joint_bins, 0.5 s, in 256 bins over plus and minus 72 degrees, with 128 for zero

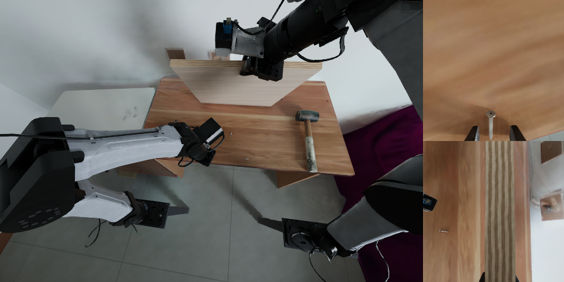R joints 34 111 135 -76 -10 -59, 367 -24 328, 40 48 -78, 89 -1 45, 17. L joints -45 98 55 -37 -5 -23, 233 96 14, 17 -6 -98, -37 -93 -1, 27. Camera 46 5 570, 43 11 -90, 12 -99 -7

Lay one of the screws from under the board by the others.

128 128 128 128 128 128 6 128 128 129 127 128 128 46
